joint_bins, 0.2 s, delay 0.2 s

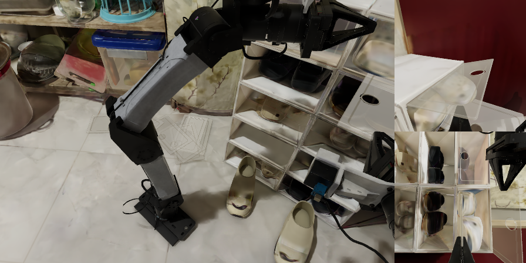R joints 84 65 88 -26 51 -89, 159 -35 507, 83 56 -3, 2 2 100, 2. L joints -29 81 122 -36 32 -4, 253 66 608, 48 -88 7, -88 -48 2, 0. Camera -196 5 786, 50 45 -74, 67 -74 0

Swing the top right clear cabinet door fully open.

113 139 152 92 103 147 0 128 130 131 122 129 127 0
